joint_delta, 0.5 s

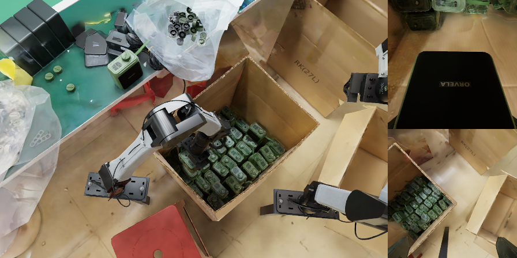R joints -12 76 99 -85 -5 -12, 267 -362 876, 47 -2 -88, 0 -100 2, 92. L joints -55 139 74 -52 5 -11, 138 92 446, -34 32 -88, -68 -73 0, 89. Camera -99 47 1487, 34 3 -94, 9 -100 0

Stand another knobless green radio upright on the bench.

L491289517280430630481
